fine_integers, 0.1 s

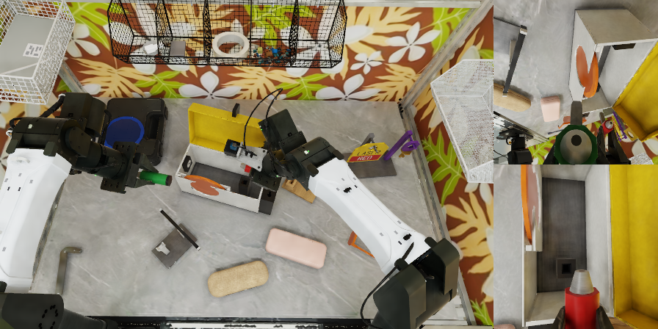R 389 -29 178, 31 41 -86, 93 -30 20, 25. L 337 207 240, 13 -49 -86, 95 -19 25, 24. Camera 66 -2 834, 46 -1 -89, 1 -100 1
38897,-2862,17846,-23022,-17692,-7752,2466,33657,20656,23994,20877,16079,-2758,2391

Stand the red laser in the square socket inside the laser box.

39238,-1247,17381,-23022,-17761,-7150,0,33655,20656,23993,20880,16095,-2764,0
